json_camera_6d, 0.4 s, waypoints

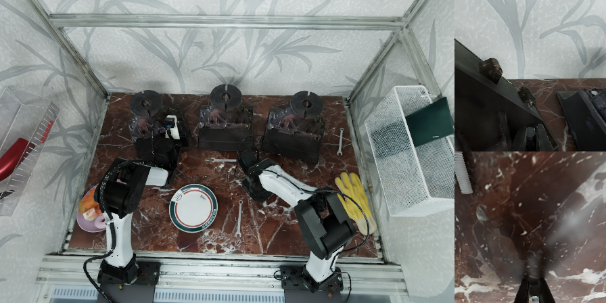R 106 165 932, 0 43 90, 63 70 -34, 10. L -198 -112 983, 7 -84 53, 100 5 -5, 10. Camera 927, -1 -43 -90
{"right": {"position": [0.106, 0.165, 0.932], "rotation": [0.775, -0.570, 0.271, 0.632, 0.698, -0.337], "gripper": 0.010}, "left": {"position": [-0.198, -0.112, 0.983], "rotation": [-0.017, -0.537, -0.843, 0.998, 0.048, -0.051], "gripper": 0.010}}

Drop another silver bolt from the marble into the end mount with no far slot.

{"right": {"position": [0.110, 0.158, 0.909], "rotation": [0.764, -0.604, 0.228, 0.644, 0.689, -0.331], "gripper": 0.000}, "left": {"position": [-0.198, -0.112, 0.981], "rotation": [-0.010, -0.545, -0.838, 0.998, 0.046, -0.041], "gripper": 0.025}}
